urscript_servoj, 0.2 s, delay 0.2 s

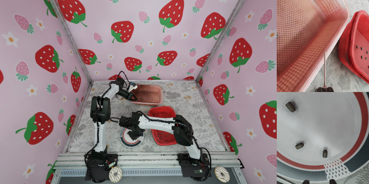R joints 70 121 100 -69 -1 30, 137 76 61, -2 0 -100, 64 -77 -1, 22. L joints -12 127 106 -60 53 28, 419 81 119, -7 -80 -59, -66 -40 63, 4. Camera -124 63 878, 63 0 -77, -1 -100 0
servoj([1.2183, 2.1150, 1.7377, -1.2051, -0.0099, 0.5242]) # right
rq_move(195) # right
servoj([-0.2087, 2.2124, 1.8427, -1.0388, 0.9240, 0.4812]) # left
rq_move(243) # left

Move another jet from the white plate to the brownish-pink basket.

servoj([1.2172, 2.1070, 1.7293, -1.2021, 0.0061, 0.5321]) # right
rq_move(194) # right
rq_move(255) # left
